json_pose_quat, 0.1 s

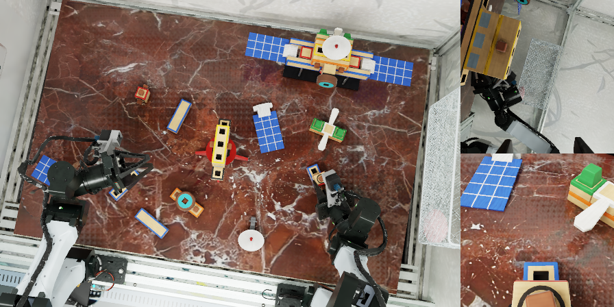R 314 -281 45, 74 45 -50, 51 -86 0, 31. L 270 159 238, 44 -89 -5, 30 10 95, 39. Camera 126 -62 1361, 17 3 -98, 15 -99 0
{"right": {"position": [0.314, -0.281, 0.045], "rotation": [0.135, -0.836, -0.229, -0.480], "gripper": 0.031}, "left": {"position": [0.270, 0.159, 0.238], "rotation": [0.689, 0.668, 0.277, 0.047], "gripper": 0.039}}

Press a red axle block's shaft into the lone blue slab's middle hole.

{"right": {"position": [0.312, -0.292, 0.069], "rotation": [0.136, -0.830, -0.234, -0.488], "gripper": 0.000}, "left": {"position": [0.270, 0.158, 0.238]}}
